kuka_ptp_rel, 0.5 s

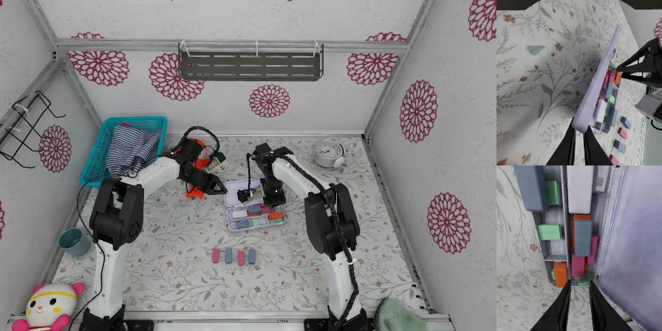R joints 24 124 102 -67 -1 -76, 382 -135 55, 2 0 -100, 99 17 2, 26. L joints -19 131 101 -41 44 12, 431 32 62, 1 -72 -69, -64 -53 55, 11. Camera -111 -50 875, 63 -1 -78, -1 -100 0

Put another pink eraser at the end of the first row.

R: PTP_REL {A1 0.28, A2 0.46, A3 -2.39, A4 2.85, A5 -0.02, A6 0.33}
L: GRIP(5.9)
